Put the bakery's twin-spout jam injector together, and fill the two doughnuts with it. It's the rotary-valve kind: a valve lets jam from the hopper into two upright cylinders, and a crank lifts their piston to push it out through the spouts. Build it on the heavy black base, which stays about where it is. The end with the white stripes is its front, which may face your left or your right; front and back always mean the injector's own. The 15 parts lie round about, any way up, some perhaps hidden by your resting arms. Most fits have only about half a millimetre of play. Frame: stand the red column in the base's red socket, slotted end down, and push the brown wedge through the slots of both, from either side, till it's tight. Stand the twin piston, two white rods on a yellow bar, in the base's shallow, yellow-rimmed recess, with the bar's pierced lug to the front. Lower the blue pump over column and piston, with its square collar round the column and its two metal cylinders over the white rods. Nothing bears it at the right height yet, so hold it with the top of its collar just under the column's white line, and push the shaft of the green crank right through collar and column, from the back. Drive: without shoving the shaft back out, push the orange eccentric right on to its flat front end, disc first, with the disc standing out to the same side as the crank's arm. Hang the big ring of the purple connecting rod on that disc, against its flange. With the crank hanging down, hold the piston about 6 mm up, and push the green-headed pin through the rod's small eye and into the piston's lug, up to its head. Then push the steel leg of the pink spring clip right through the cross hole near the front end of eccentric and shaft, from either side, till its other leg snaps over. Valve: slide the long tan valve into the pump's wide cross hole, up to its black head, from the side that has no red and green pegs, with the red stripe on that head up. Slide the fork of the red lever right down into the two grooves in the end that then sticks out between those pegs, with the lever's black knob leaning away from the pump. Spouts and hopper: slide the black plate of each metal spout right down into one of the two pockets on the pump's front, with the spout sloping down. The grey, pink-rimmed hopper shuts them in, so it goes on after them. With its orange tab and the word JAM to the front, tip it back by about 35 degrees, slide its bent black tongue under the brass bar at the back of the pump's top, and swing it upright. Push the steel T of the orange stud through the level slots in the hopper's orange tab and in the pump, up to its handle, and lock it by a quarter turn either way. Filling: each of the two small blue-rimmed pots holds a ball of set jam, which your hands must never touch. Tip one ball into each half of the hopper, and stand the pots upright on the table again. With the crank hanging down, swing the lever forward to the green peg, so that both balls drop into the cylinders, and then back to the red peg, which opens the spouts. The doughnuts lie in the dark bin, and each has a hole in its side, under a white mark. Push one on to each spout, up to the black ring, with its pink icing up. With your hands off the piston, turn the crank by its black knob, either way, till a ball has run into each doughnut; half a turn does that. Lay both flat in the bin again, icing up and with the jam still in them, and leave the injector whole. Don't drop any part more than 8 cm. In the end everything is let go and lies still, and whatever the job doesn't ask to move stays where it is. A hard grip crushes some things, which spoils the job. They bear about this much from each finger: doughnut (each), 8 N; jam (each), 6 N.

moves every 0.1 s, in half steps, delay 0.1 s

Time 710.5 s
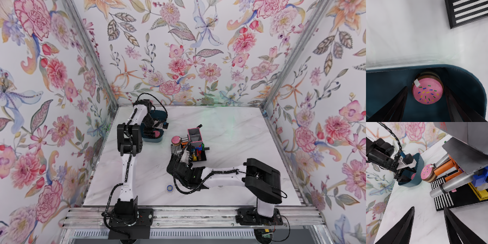C551 R494693350474547584584555495055 L458714401525597494481498402071

L499506498
L499506498
L499506498
L499506498
L499506498
L497506500
L499506498
L499506498
L499504498
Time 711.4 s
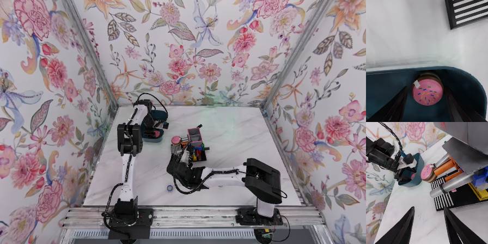C551 R494693350474547584584555495055 L458715400525597493482498402071

hold
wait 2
L496502501500500500495
L493502500500500500495
L493502500500500500495
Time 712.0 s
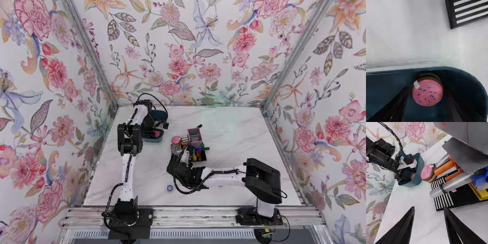C551 R494693350474547584584555495055 L458715400525597493482498402067

L496500501500500500495
L497500500500500500495
L497500500500500500495
L497500500500500500495
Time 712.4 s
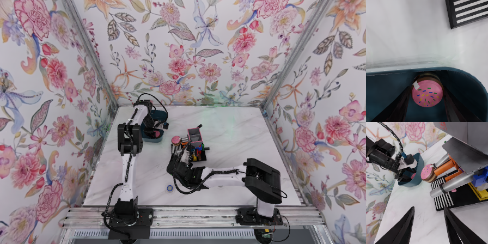C551 R494693350474547584584555495055 L458715400525597493482497402061

L498500501500500500495
hold
hold
hold
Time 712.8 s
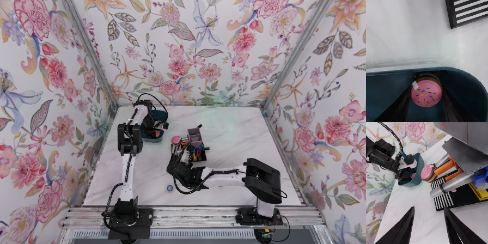C551 R494693350474547584584555495055 L458715400525597493482497402058

L497486500
L497474500
L494454499
L493436500
L493444498
L497464492
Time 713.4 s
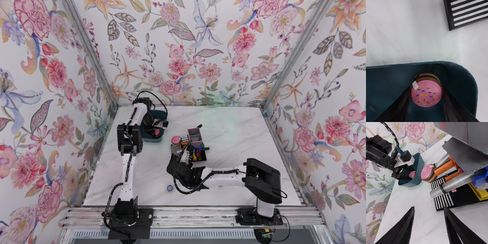C551 R494693350474547584584555495055 L457709402524597495482499402058

L497486487
L500490490
L499490496
L500488497
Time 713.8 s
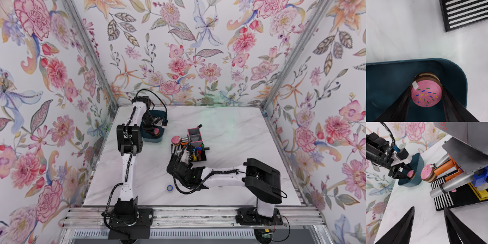C551 R494693350474547584584555495055 L457708400524597492482496402058

L500490500
L501490502
L500490503
L501492502
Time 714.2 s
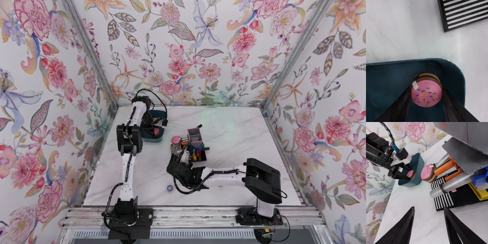C551 R494693350474547584584555495055 L457708400524597492482497402058

L500496500
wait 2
R498498491497500512500 L495468504509500498500
R497496482493500523500 L491438504516500498500
R495494481492500526500 L489432506519502498500
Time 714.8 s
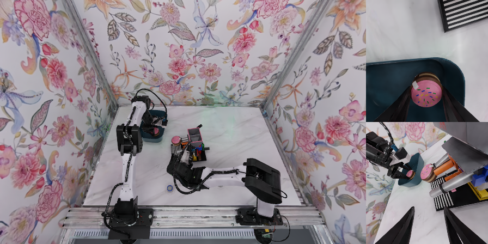C551 R495695350474548584583555494055 L456707401524597493482497402058

R491480474493500533500 L487406503525502496500
R487466473493500540500 L486394498529502495500
R487462470493500543500 L485394494531500494500
R490462467491500544500 L488396481530502493500
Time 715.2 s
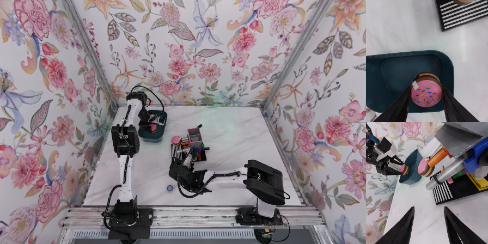C551 R495695345468548582576564492055 L453694399525597502481507402058

R495462466490500546500 L493400475528502491500
R496462465490500546500 L497408467526504491500
R503464468491498544500 L512432453516508488500
R509468473492496546500 L523456437506510485500
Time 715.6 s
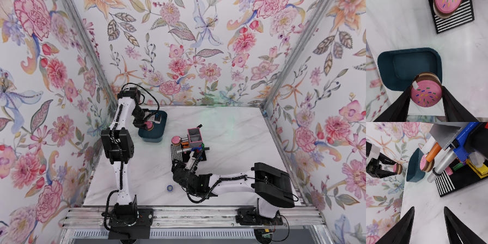C551 R496693340461545580564576489055 L450681392527596511481516403058

R515474476494496545500 L532476430501512484500
R512480486495494546500 L543496432495514484500
R504484492495492546500 L551508436495518484500
R502488496498490547500 L557518439492520483500
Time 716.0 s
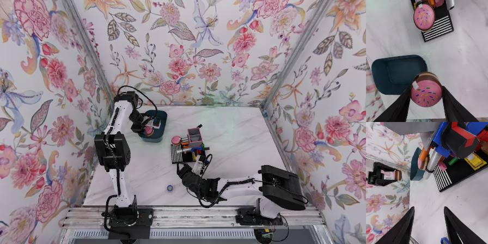C551 R500695336452542577553584487055 L453682380533594503477511403058

R502482499499490548500 L566526442493524485500
R501478502499490548500 L568528448496526485500
R500476503499488548500 L570530449498526484500
R500474500499488548500 L570530454502530486500
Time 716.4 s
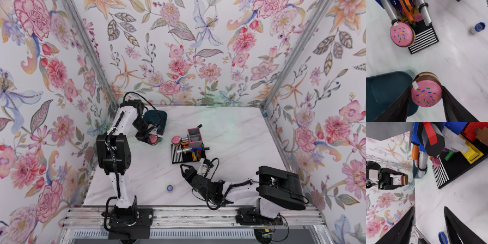C551 R504697335443534575539591487055 L462689370537592489466503406058

R502478496500488546500 L573532457506532485500
R501478494499488541500 L569530462509534486500
R495474496500490533500 L564526469513532485500
R490472500501494524500 L557518479516528485500
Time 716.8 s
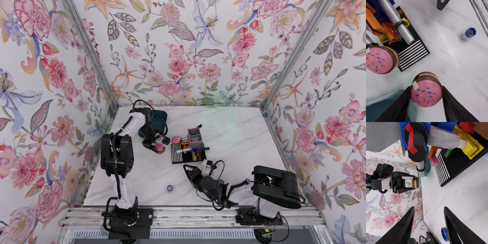C551 R506698334436526572525596487055 L471696362538591481451502413058

R488474501501496517500 L549512485517524487500
R491484502501496512500 L546508490516522488500
R494490502500496507500 L534500495513514490500
R494492502500498507500 L532496499510510490500
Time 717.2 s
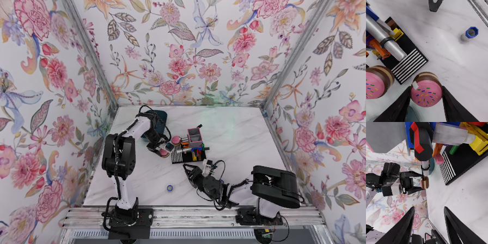C551 R505695334433522571520597488055 L477700359538590481442507419058

R497496502 L532492499508506491500
L533490497508506491500
L535490493507506492500
L532492493507506492500
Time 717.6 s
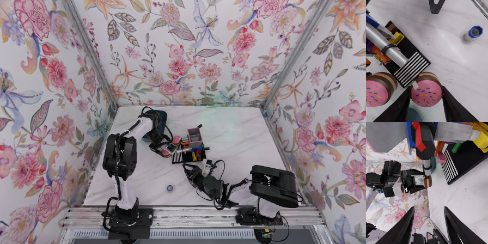C551 R504694335432521571518598489055 L479700359539590482439510421058

L532492493504504492500
L528490494504502492500
L524490495504500492500
L518490497504500492500
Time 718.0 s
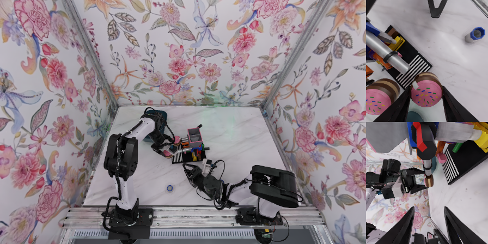C551 R504694335432520571518598489055 L482700359539590482437511423058

L515490496502500493500
L515490496502500493500
L515490496502498493500
L514490495
